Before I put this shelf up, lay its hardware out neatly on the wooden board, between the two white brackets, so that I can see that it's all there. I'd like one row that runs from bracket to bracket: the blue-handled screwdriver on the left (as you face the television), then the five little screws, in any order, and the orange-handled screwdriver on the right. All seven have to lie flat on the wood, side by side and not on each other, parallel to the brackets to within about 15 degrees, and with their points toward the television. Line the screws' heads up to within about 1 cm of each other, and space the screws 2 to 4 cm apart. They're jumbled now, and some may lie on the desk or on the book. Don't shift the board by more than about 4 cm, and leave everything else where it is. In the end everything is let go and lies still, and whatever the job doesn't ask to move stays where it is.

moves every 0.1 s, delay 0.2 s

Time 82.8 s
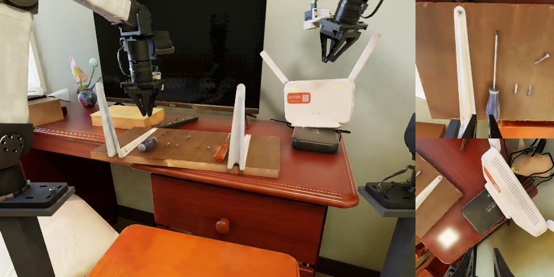C520 R579510423489594531587494549025 L456546426502600506597500477015

R471516505498490498500 L470489508498502500500
R468515505499488499500 L469491508497503500500
R460517505499485499500 L463490509497503500500
R469513505500488499500 L470492508497502500500
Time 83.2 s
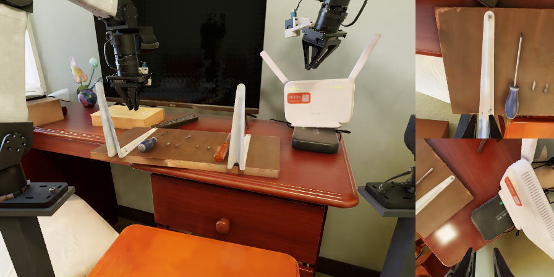C520 R568515424486595527580494559025 L445542429501600504597500477015

R468512506500487500500 L475498506497503500500
R465510506501486501500 L478503504497503500500
R456513506500483501500 L476506506497503501500
R465509505500487502500 L480506505497502501500
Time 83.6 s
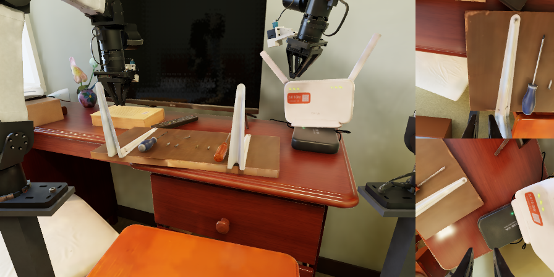C520 R559520425485596523572494569025 L435540433500600502597500477015

R465509505500487502500 L489506502
R463509505501486502500 L497506500
R454511505501482503500 L499506500
R463510503500486502500 L499506500
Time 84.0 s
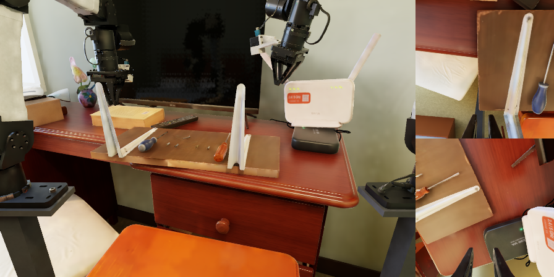C520 R548525426482596520562495578025 L430540434500600502597500475015

R464511503500486502500 L499506500
R463510504500485503500 L499505500
R455512504501482503500 L499504500
R464511502500486503500 L499502500
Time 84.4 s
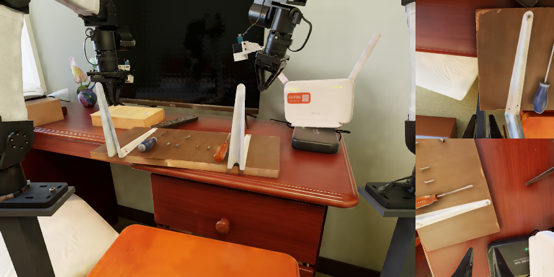C520 R537529427479596517550496586025 L430540434500600501597500474015

R464512501500486503500
R462511502500485503500
R454513503501482503500
R463512501500485503500
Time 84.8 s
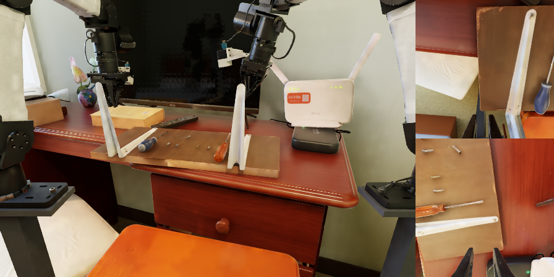C520 R527533428475596514538496592025 L430541434500600500597500474015

R465514499500485503500
R463513500500484503500
R455514502500482504500
R464513499500485503500
